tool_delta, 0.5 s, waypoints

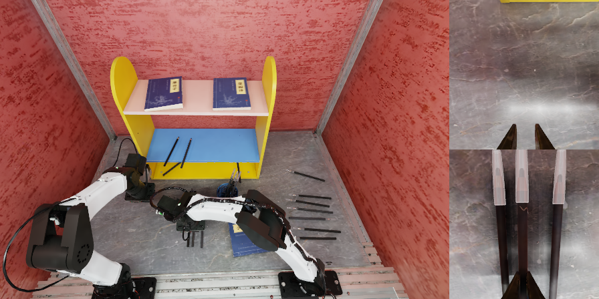R -126 829 332, -2 98 21, 100 1 3, 7. L -317 776 424, -1 97 23, 100 0 3, 19. Camera 855, 0 75 66, 100 0 0

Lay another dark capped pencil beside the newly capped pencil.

R496504510497499499493 L500500500500500500504
